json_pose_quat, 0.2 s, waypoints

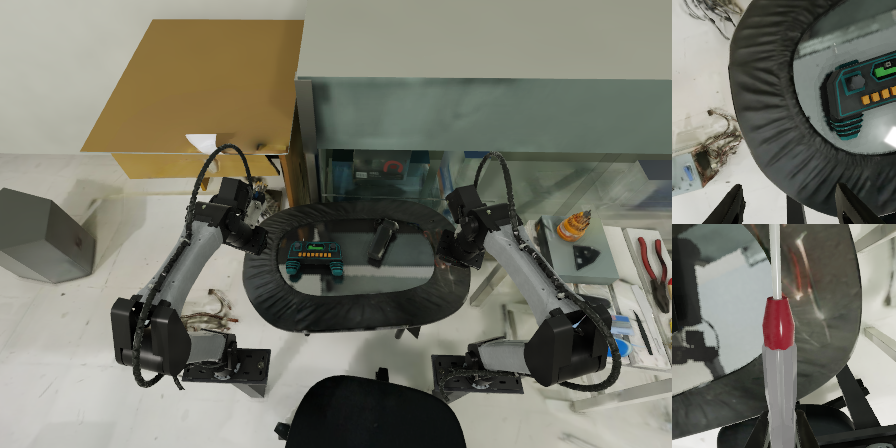R 235 -240 152, 16 5 -99, -33 -94 -10, 16. L 273 256 153, 32 -9 -94, -30 -95 -1, 59. Camera -191 14 977, 54 3 -84, 4 -100 -2
{"right": {"position": [0.235, -0.240, 0.152], "rotation": [0.040, -0.981, 0.173, -0.073], "gripper": 0.016}, "left": {"position": [0.273, 0.256, 0.153], "rotation": [0.023, 0.974, -0.150, 0.167], "gripper": 0.059}}

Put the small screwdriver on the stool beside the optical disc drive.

{"right": {"position": [0.202, -0.307, 0.199], "rotation": [0.008, -0.990, 0.096, -0.107], "gripper": 0.000}, "left": {"gripper": 0.060}}
